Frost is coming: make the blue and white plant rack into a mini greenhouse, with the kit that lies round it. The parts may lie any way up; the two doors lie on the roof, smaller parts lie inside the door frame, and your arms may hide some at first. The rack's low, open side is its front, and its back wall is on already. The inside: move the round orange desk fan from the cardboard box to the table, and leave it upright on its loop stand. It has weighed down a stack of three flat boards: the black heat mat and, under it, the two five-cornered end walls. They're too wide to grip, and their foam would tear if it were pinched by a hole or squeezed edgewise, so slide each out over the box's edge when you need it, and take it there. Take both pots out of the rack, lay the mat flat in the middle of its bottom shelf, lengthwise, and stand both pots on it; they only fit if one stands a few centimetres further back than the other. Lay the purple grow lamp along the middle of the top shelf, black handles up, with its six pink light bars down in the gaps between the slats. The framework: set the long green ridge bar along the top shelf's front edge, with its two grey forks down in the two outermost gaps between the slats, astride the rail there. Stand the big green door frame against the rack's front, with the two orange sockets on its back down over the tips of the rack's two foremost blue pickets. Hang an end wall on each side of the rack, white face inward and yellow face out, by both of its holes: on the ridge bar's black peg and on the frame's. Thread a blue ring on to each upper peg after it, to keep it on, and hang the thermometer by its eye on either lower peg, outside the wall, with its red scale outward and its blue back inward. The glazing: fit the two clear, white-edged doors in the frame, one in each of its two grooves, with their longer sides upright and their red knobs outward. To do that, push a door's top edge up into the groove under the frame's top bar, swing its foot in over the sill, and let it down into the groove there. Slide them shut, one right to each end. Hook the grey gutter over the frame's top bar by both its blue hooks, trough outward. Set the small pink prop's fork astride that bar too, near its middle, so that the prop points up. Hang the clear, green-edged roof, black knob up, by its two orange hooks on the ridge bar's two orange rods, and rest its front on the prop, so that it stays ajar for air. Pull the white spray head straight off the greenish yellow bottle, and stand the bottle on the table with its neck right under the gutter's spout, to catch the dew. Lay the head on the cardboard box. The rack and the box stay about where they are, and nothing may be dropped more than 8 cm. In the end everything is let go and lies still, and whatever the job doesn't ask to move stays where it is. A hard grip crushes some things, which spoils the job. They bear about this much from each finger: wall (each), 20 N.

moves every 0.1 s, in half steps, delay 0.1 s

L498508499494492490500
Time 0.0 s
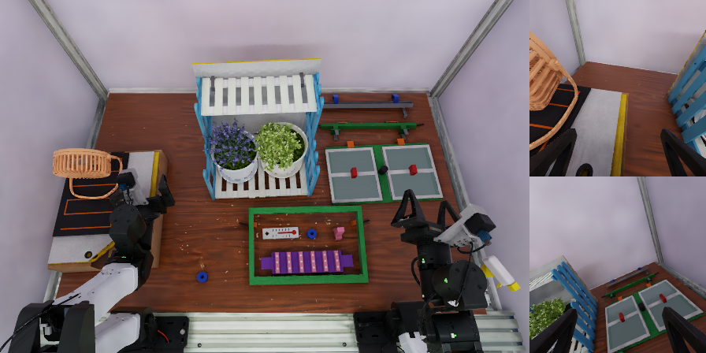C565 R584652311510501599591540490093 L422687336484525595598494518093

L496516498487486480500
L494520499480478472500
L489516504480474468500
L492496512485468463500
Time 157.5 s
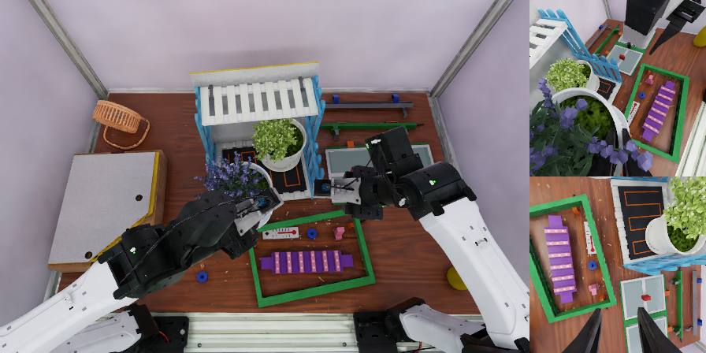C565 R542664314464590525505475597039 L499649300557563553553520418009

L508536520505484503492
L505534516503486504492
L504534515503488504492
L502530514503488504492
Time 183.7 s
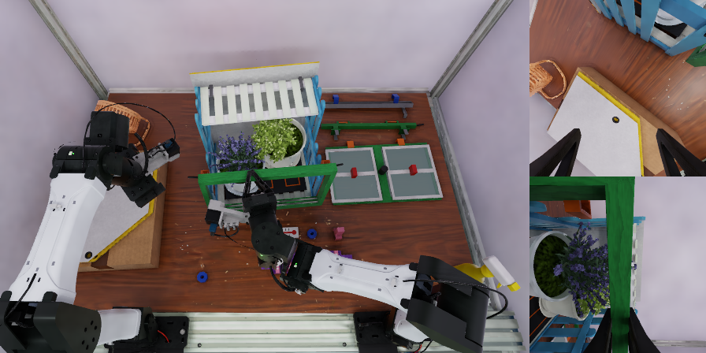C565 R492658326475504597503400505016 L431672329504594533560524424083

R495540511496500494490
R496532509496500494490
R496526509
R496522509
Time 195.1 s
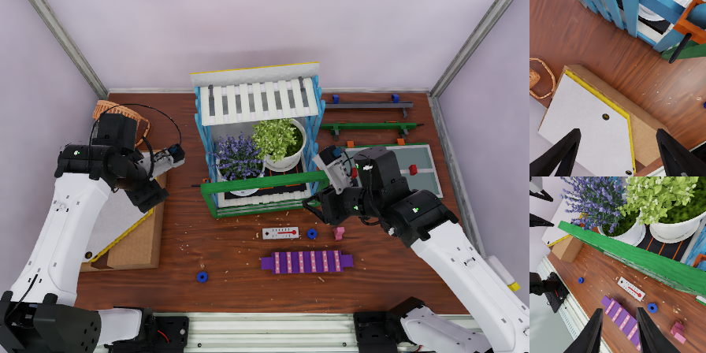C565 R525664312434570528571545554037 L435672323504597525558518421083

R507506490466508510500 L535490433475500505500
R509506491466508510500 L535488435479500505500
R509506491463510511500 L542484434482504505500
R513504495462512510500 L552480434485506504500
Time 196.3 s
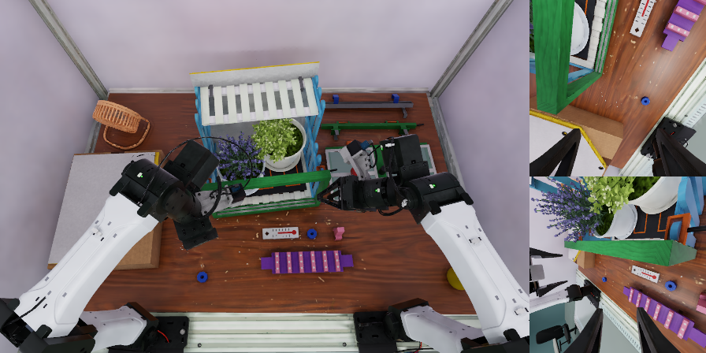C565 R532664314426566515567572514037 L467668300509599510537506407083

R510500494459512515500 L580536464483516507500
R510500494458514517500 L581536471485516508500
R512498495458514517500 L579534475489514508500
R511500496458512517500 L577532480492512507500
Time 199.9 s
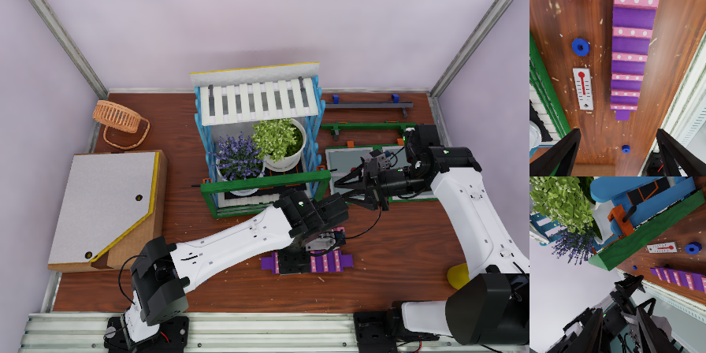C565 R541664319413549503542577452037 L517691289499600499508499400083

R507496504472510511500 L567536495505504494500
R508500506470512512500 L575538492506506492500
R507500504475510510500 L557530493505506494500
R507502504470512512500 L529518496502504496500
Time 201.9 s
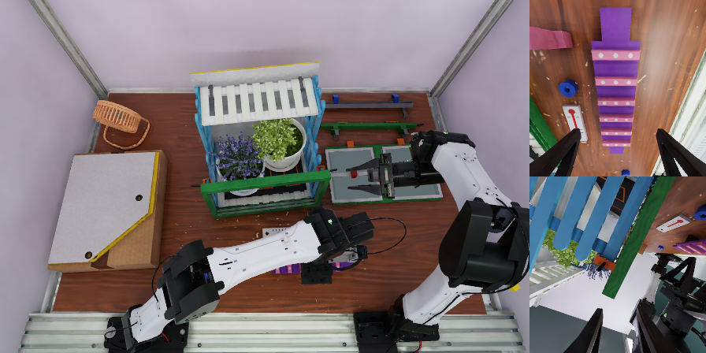C565 R549670329404529503511544411037 L529700286501600501503501400083

R499498493490500502500 L498496499
R499500493490500502500 L498496499
R498500495493500501500 L498494499
L498494499
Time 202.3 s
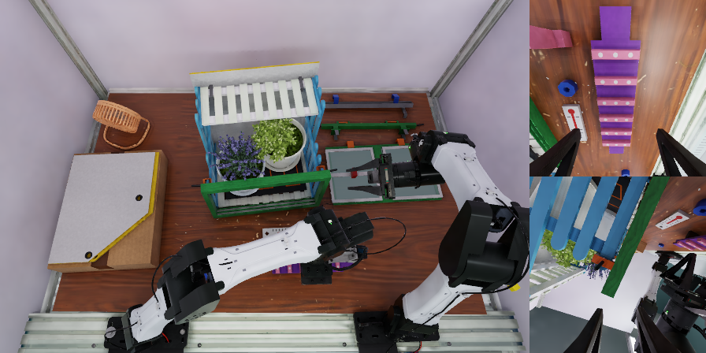C565 R548670328404528502510540409037 L529700286501600501503501400083

L500496500
hold
hold
hold
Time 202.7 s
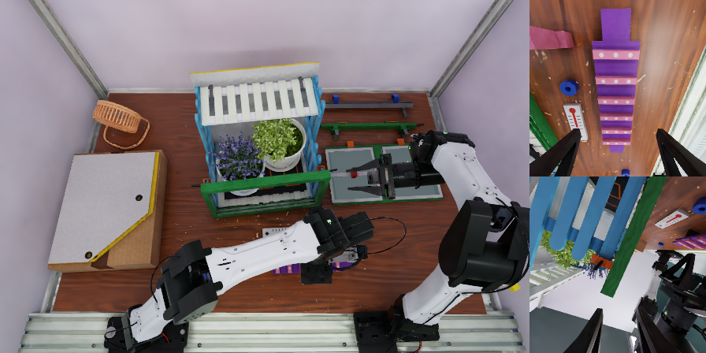C565 R548670328404528502510540409037 L529699286502600501503501400083

L508524511501500498500
L515542519501498494500
L517548520502498492500
L512552517501498494500
L510550512502498496500
L507548508
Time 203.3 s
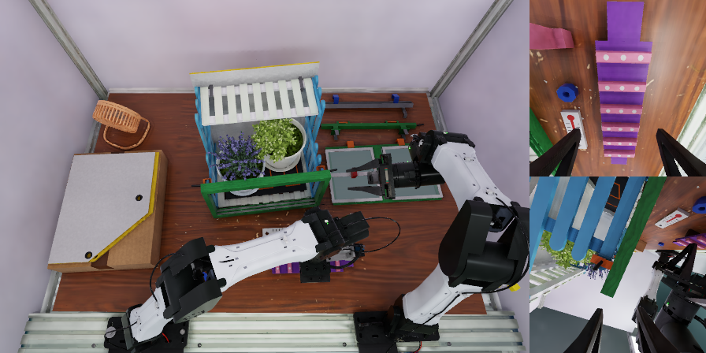C565 R548670328404528502510539409037 L529704287503600502504501400083

L508538506
L506534505500500500500
L504530504499500502500
L501534503
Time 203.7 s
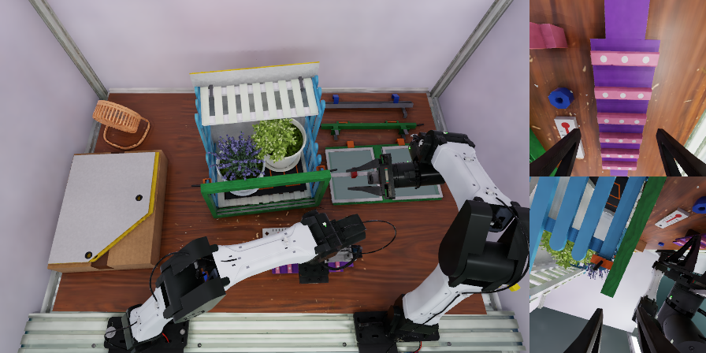C565 R548670328404528502510539409037 L529708288504600502505502400083

L496538500497500505500
L492542498496500507500
L493540501496500507500
L496538503497500505500
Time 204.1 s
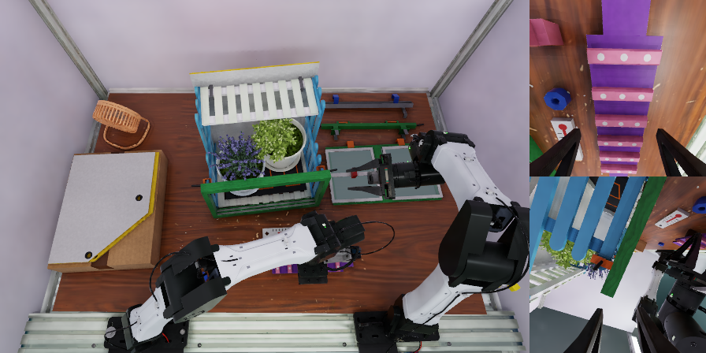C565 R548670328404528502510539409037 L528709287503600502504501400083

L498536504497500505500
L499534502497500505500
L499534502497500505500
L499534502497500505500
L499534502497500505500
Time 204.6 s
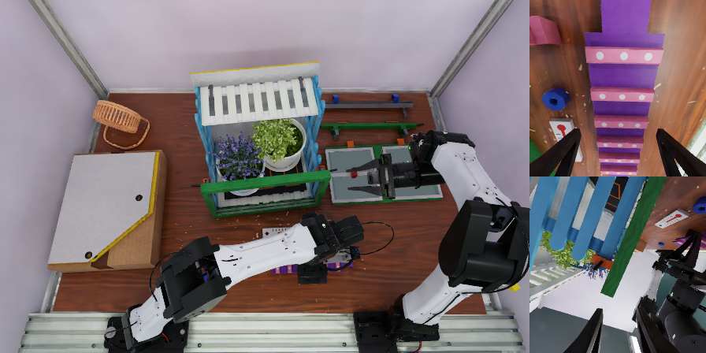C565 R548670328404528502510539409037 L528710287503600502505501400083

L497528501
L497518501
L499506502
hold
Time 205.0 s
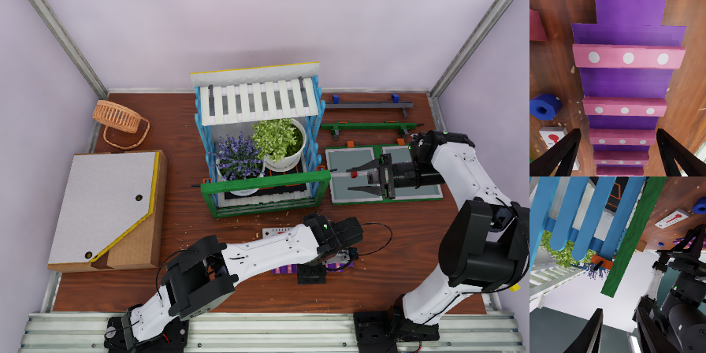C565 R548670328404528502510540409037 L528714287500600500505500400083

hold
L501500498500500500460
L501500498500500500460
L498500499500500500460
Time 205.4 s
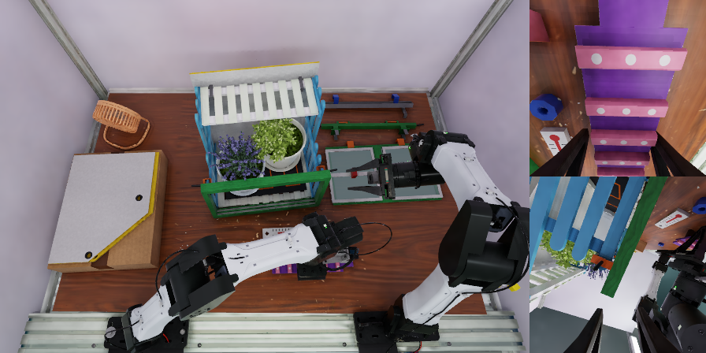C565 R548670328404528502510540409037 L528714288501600500505500400060

L500500500500500500460
L500500500500500500460
L500500500500500500460
hold
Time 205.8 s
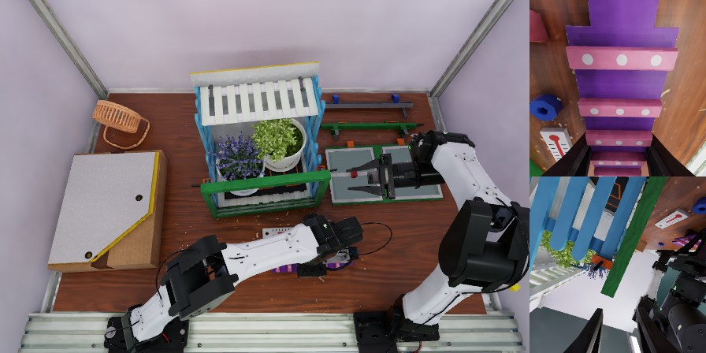C565 R548670328404528502510540409037 L528714288500600500505500400054

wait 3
L485472495499502506490
L471446490496502512490
L470444492496502512490
L486418502506512505490
L499400511517522497490
L505410513516518495490
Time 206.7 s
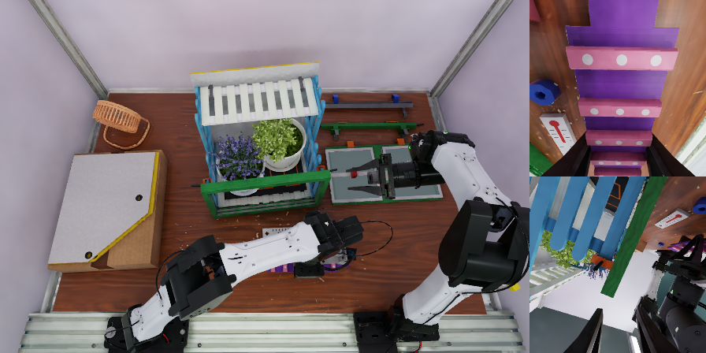C565 R548670328404528502510540409037 L525710287494600500502500400054

L500414513518520491490
L497420510521522490490
L496420509523526489490
L496422507523526489490
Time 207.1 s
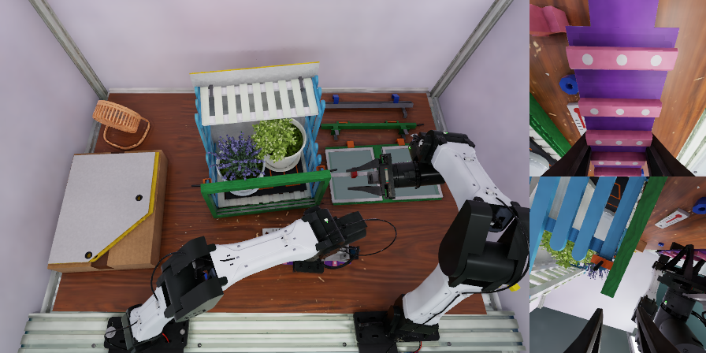C565 R548670328404528502510540409037 L524703290496600507494507400054

L496416507529532487490
L495410511531538486490
L491402509537542485490
L494396513538544481490
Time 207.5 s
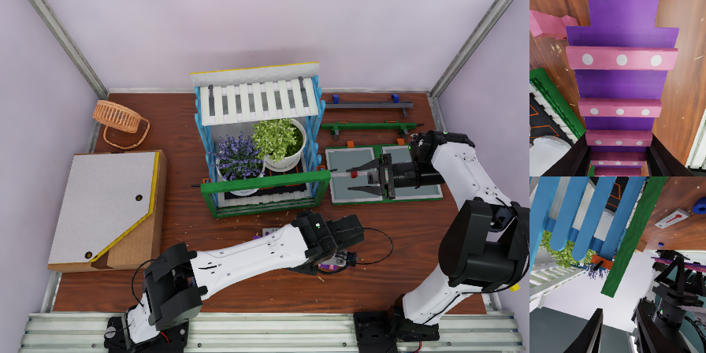C565 R548670328404528502510540409037 L522696291499598517479517404054

L496398512540546482490
L498402513540546482490
R502506496499498497500 L500406513542544483490
R504510493498498495500 L500410513542544483490
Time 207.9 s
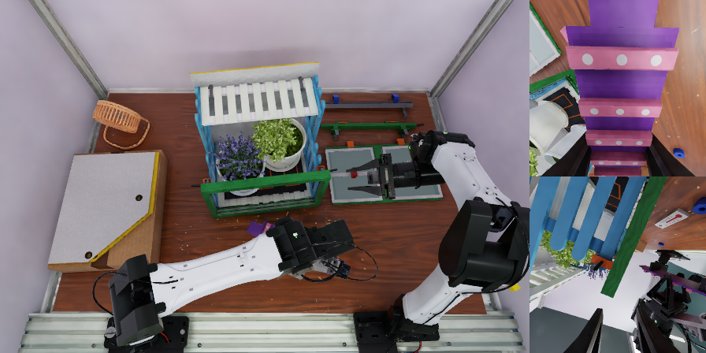C565 R548670328404528502510540409037 L518686291509595531460532414054

R494502466501490485500 L502414514540538482490
R484496438503484477500 L506416514538536481490
R479486421507480472500 L511422514536530482490
R469472413509478473500 L511424514536530482490
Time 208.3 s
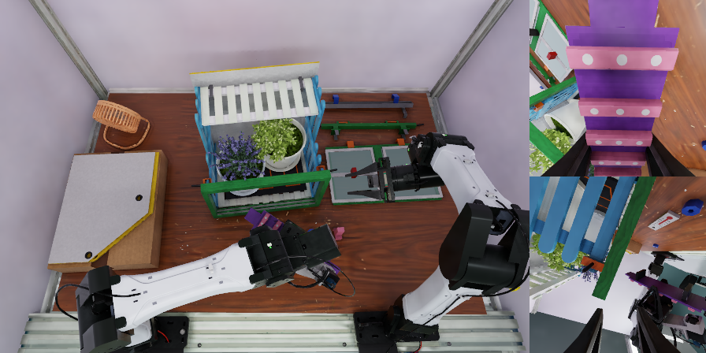C565 R547671324406533498515539409037 L515679292519589542446545429054

R465472413506478474500 L511424514537528483490
R467480421501480476500 L510426512535526484490
R467482423498478477500 L511424514535526484490
R467480423500478478500 L512422517537526483490
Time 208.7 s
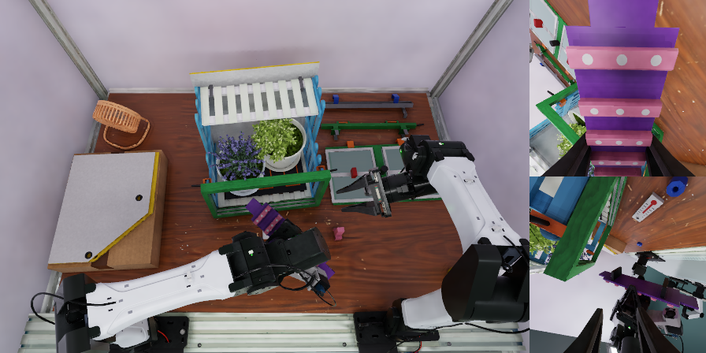C565 R541666312410543489530542414037 L514674294526583549437553443054

R467482426500478478500 L510426516537524485490
R470478425504478482500 L509426518537522485490
R477478433507480486500 L511426519535518484490
R482480442509482491500 L509430518532516485490
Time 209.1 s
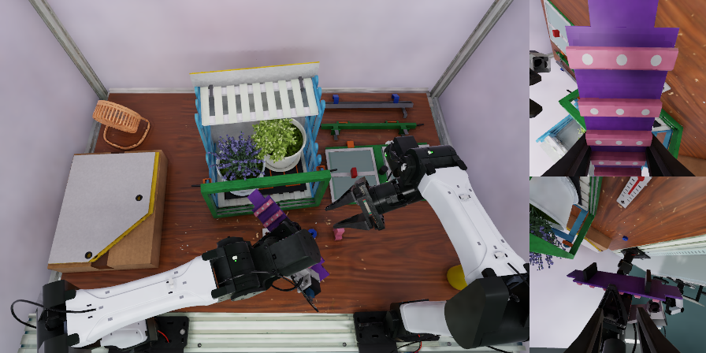C565 R534662301416550479544541420037 L513670295533576556431559459054

R485484453508486493500 L510434516529512483490
R490486462508488493500 L510436516524510483490
R495490475506494496500 L505434516529512483490
R498492486505496498500 L504432515530514484490
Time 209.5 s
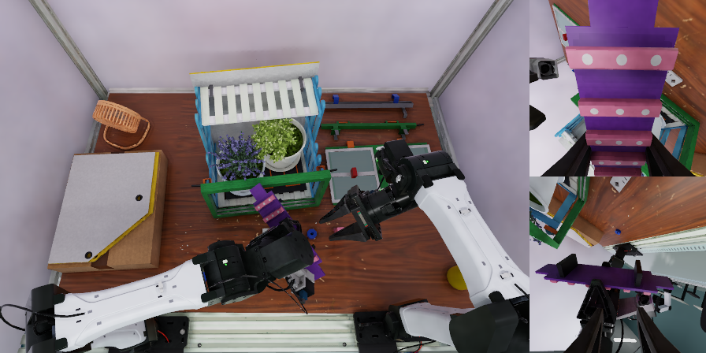C565 R531660294419552474551543426037 L513668296537571560428562470054

R501494494 L502430514532514485490
R500496496 L499430515530510484490
R500496496 L497436514528508485490
R500496496 L493442514525506486490
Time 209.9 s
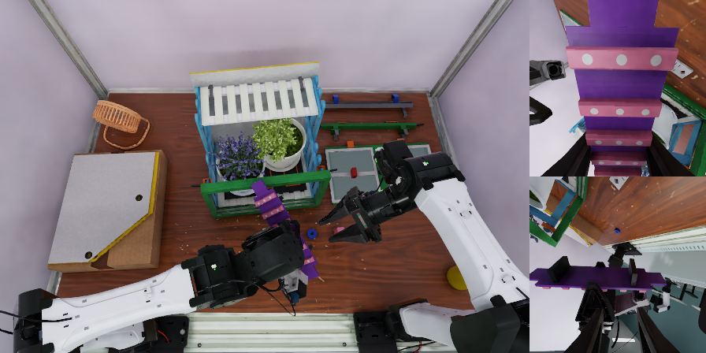C565 R531659294419552473552543426037 L512666297541566563425564483054

R500494496 L494444513523504485490
R502496496 L498444513520502483490
R502496496 L504444511516500481490
R502496496 L508446511512498481490
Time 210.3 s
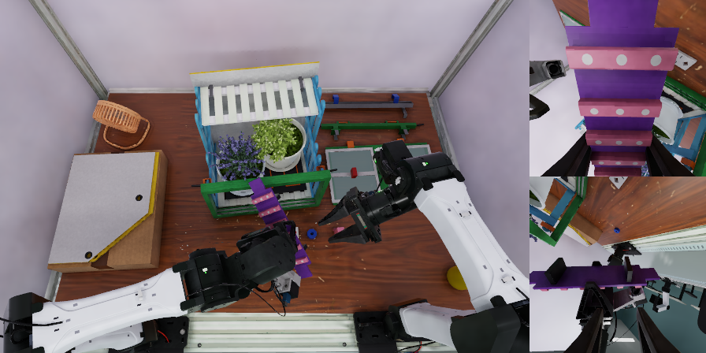C565 R530659293419552473552543426037 L510666297542563565423563490054

R501496498 L508448511510496480490
L506448510510496480490
L506448510510496480490
L505452507509498482490
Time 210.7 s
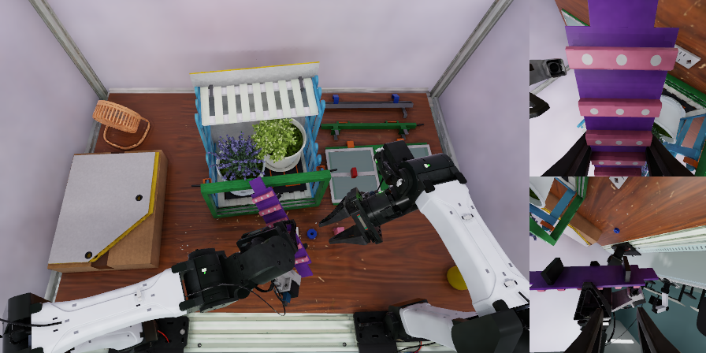C565 R531659293419553474553544427037 L510665298543562566423563491054

L504464506506498487490
L504478504504498493490
L505492503
L504496502
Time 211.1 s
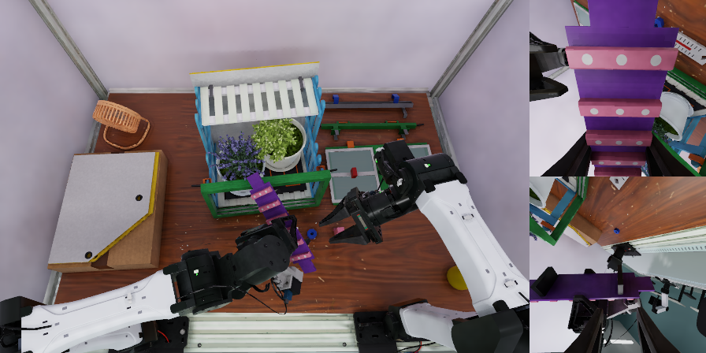C565 R531659293419553474553544427037 L510660298546556569428569492054

L504496500
L504496500
L504498500
L503504499
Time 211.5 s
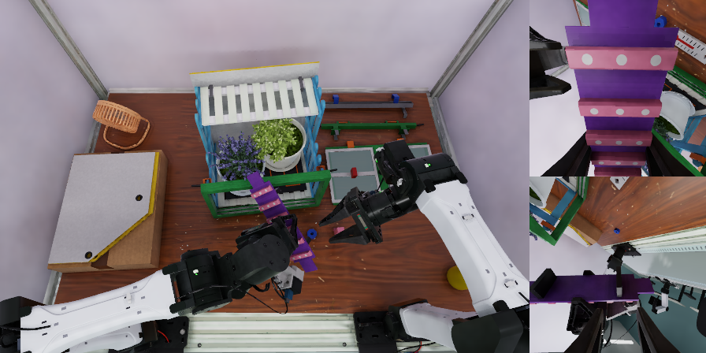C565 R531659293419553474553544427037 L510658299547555569429570492054

L501508498
L501508498
L501506498
L499504497
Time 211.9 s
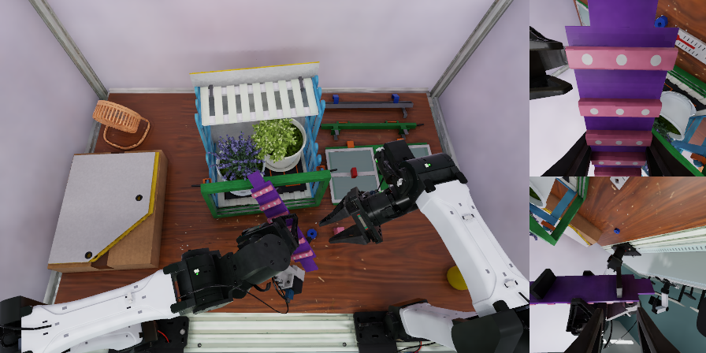C565 R531659293419553474553544427037 L511658299547555569429570492054

hold
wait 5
R478512509503504504500
R459522515504508504500
R456524516504510504500
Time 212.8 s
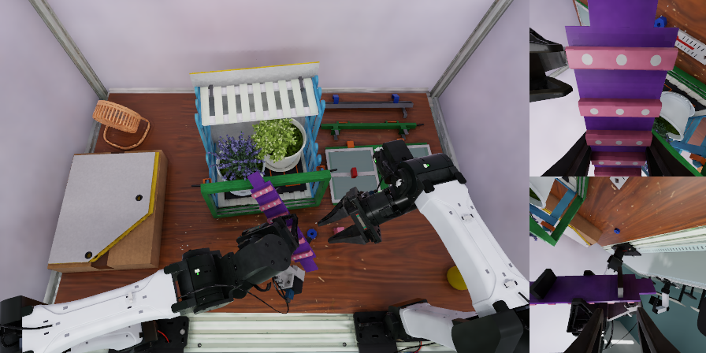C565 R529659293420553474553544427037 L511659299546556569429569492054

R461522507504508504500
R467518504504506504500
R470520497
R480516499
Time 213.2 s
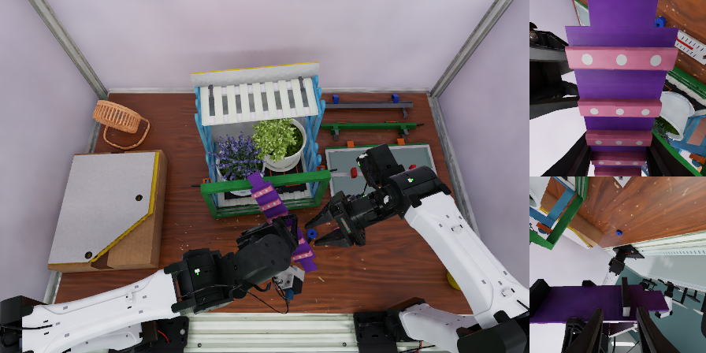C565 R523663292419553475552544427037 L511659299546556569428569492054

R486514497504502502500
R488512496
R491514491502498501500
R492516489
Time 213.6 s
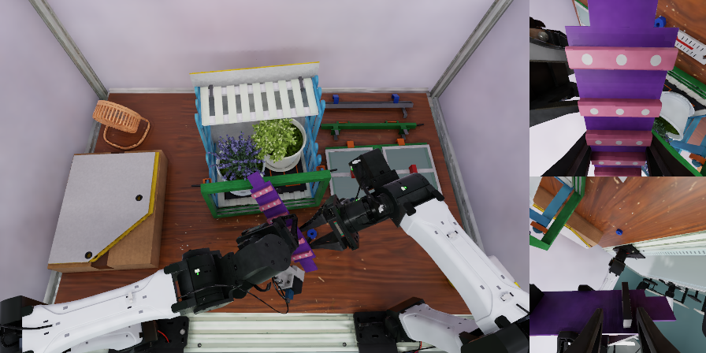C565 R520664291419553475552544426037 L510659299546556569428569492054

R494516490
R493518488503498499500
R495512493
R496510498
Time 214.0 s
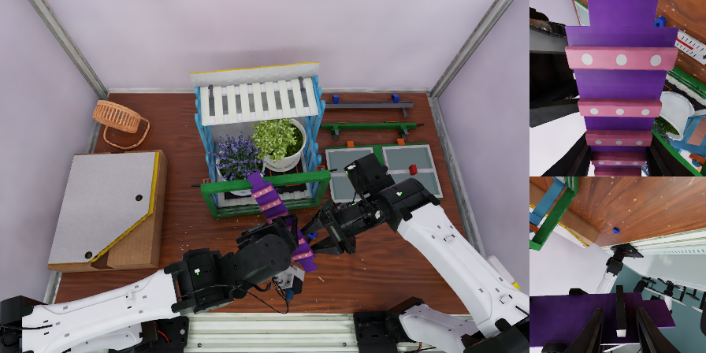C565 R519666289420553473553543427037 L510659299546556569428569492054

R501508503
R502508501
R502508501
R502508501
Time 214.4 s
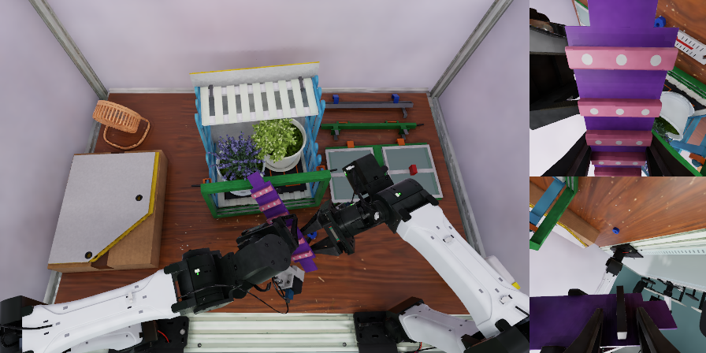C565 R519666289420553473553543427037 L510659299546556569428569492054

R502506501
hold
hold
hold
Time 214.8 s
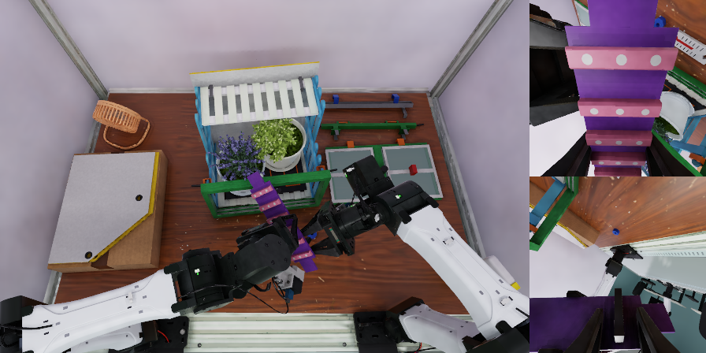C565 R519667289420553474553544428037 L510659299546556569428569492054

R500502500500500500463
R500502500500500500463
R500500500498500499485
R501502498498500499493
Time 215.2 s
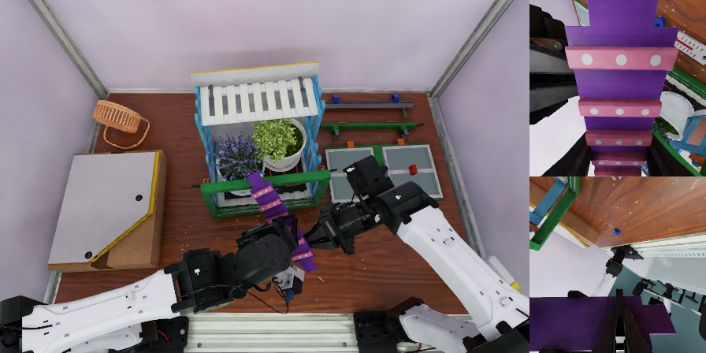C565 R519667289419553474553545428008 L510659299546556569428569492054

R501500498498500499493
R501502498498500499493
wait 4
L500500500500500500531
L499500502500500500531
L500500500500500500527
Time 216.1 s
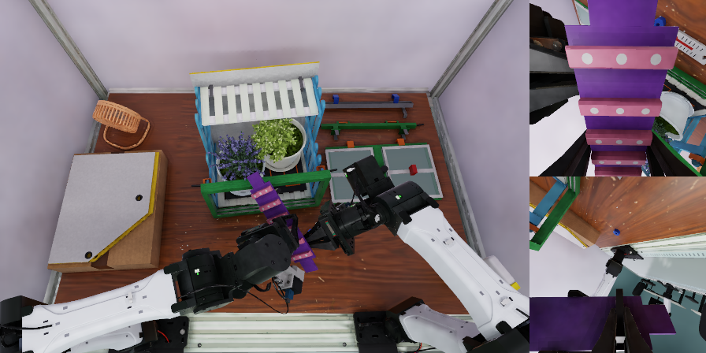C565 R519667289420554474553544428008 L510659299546556569429570492069

R497496501 L503504499
R496494503 L503508499
R496494503 L502510501
R496494503 L503510499
R496494503 L503508499
R496494503 L503508499
R496494503 L503508499
R496494503 L503508499
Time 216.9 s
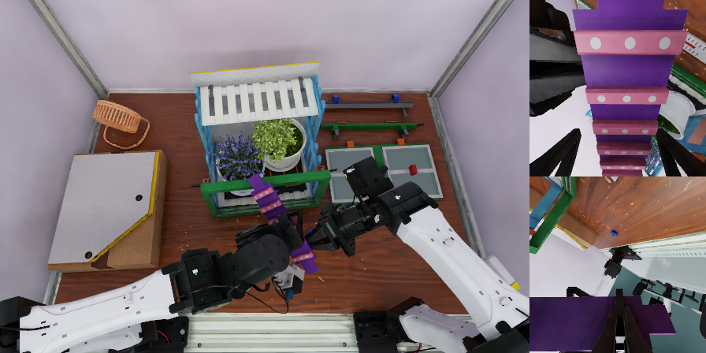C565 R519668288420554474553543427008 L510658299546555569429570492083

R496494503 L501506498
R496494503
R497494501
R497496501
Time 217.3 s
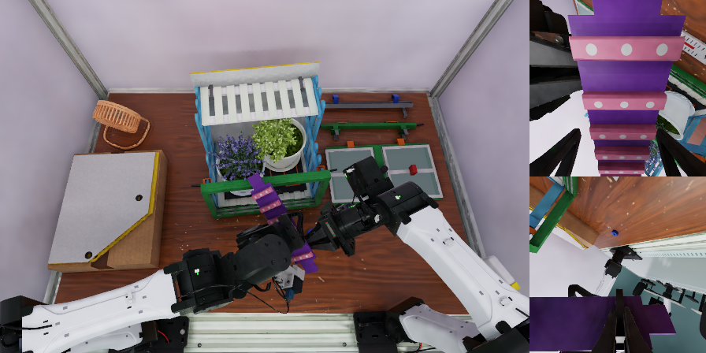C565 R519667288420554474553543427008 L510659299546555569429570492083

R499496502
hold
hold
hold
hold
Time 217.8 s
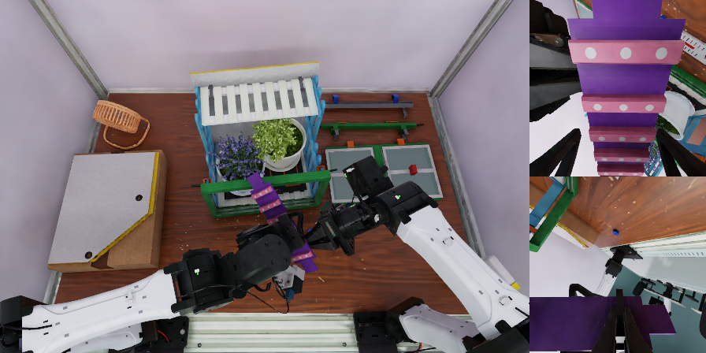C565 R519667289420553473553544427008 L510659299546555569429570492083

hold
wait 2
L479496483497498505500
L458492464497496510500
R502504501501500498493 L448478452496494507500
